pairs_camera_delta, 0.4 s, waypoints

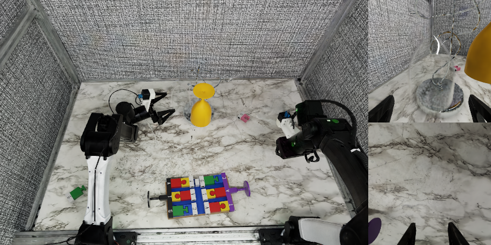R 346 99 782, -5 34 94, 98 -15 11, 40. L -69 -83 949, 92 -38 13, 39 76 -53, 93. Camera 844, 0 -57 -82

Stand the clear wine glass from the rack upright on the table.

R: position x=+0 y=+0 z=+0 grip=+1 | L: position x=+55 y=-19 z=+11 rotation rx=+1.3 ry=-0.4 rz=+0.0 grip=+1
